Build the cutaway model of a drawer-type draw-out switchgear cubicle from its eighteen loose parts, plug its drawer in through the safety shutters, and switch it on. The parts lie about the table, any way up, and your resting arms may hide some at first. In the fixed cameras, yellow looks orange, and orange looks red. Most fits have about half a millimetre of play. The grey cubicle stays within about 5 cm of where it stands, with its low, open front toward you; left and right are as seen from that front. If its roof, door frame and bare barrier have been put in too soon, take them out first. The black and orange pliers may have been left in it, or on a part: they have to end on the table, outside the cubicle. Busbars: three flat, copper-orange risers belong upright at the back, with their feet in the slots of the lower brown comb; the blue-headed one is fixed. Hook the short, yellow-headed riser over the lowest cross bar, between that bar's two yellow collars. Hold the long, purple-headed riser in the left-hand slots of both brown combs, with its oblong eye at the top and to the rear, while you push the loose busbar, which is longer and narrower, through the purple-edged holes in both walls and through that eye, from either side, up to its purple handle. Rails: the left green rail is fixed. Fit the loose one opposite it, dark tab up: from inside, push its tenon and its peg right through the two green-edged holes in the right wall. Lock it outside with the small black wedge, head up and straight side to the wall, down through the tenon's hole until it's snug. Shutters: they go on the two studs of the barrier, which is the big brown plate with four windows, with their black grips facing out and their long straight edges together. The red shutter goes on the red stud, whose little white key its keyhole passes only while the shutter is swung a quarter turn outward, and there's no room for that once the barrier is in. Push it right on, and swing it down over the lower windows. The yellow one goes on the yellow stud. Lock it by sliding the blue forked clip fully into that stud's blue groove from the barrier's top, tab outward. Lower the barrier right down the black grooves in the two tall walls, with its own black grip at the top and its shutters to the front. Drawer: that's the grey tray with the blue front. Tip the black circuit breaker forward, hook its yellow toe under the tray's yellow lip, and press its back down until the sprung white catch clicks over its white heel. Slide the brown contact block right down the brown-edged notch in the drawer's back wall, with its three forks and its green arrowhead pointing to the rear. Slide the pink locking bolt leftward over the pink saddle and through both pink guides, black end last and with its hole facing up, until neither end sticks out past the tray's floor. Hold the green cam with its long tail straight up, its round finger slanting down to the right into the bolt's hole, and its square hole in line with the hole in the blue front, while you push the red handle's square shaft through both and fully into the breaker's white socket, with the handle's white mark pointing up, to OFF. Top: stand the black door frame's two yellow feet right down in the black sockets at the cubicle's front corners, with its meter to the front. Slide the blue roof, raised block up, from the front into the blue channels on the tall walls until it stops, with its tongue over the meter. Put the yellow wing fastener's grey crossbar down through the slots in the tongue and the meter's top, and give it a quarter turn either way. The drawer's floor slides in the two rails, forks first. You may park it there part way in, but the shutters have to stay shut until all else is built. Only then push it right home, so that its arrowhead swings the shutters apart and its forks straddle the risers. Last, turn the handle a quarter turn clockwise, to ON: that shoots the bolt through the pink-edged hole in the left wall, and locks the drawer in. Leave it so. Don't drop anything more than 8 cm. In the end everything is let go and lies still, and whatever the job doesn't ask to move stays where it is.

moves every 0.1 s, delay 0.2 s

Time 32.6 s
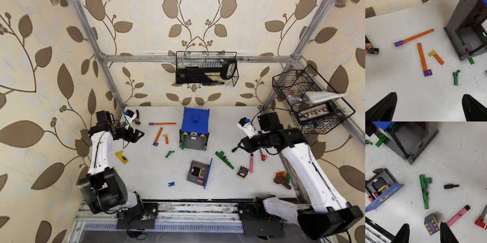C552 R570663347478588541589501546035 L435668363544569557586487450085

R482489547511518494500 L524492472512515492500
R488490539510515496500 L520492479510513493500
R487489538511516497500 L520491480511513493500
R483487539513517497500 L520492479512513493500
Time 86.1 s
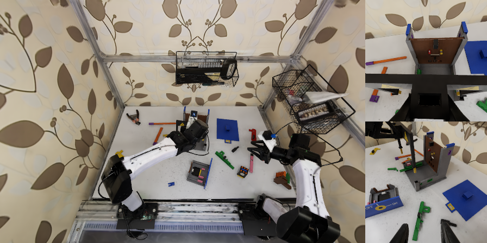C552 R581664341433545559565499576037 L504663365502561579598513487034

L462482490494506519490
L468480493496505514490
L466482495496505515490
L463487496495506518490
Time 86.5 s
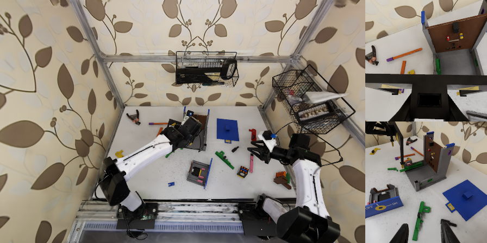C552 R581664341433545559565499576037 L494662363492567574593531481034

L461496499493507521490
L461501502492507523490
L463507505491508523490
L464511507490509523490
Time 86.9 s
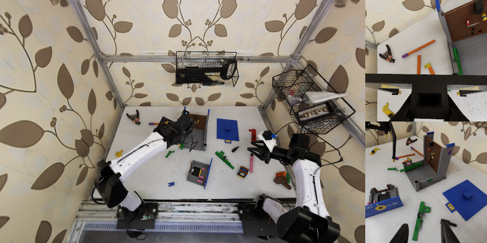C552 R581664341433545559565499576037 L484662364484569570586545475034

L464517507489509523490
L465524507487509524490
L465528505485510524490
L465528505484510523490
